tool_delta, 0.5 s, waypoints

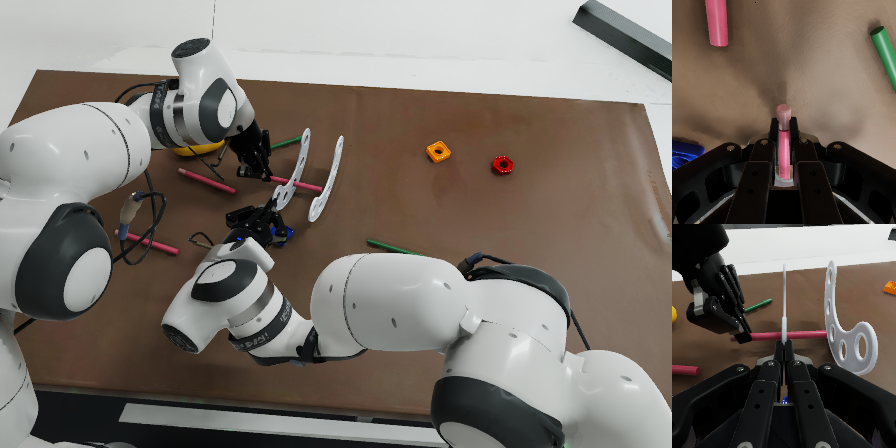R -121 836 507, 31 31 90, 95 -1 -32, 4. L -147 894 621, 26 96 -9, 27 2 96, 11. Camera 929, 1 87 48, 100 -1 0

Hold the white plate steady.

R500500500500500500496 L491502502499500500489
